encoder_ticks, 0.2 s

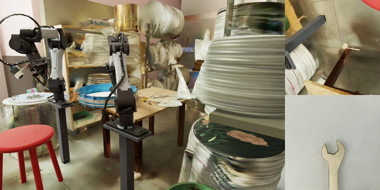R joints 56 126 90 -36 15 46, 306 66 30, 39 11 -92, 15 -99 -6, 13. L joints -142 75 68 -72 -25 51, -151 101 199, 11 -46 -88, 21 88 -43, 93. Camera -487 -828 325, 73 64 -22, 66 -75 0
2683,3480,3073,1641,2218,2568,13,431,2899,2826,1234,1759,2633,93

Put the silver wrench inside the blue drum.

2684,3479,3075,1633,2217,2571,0,431,2899,2826,1234,1759,2633,93
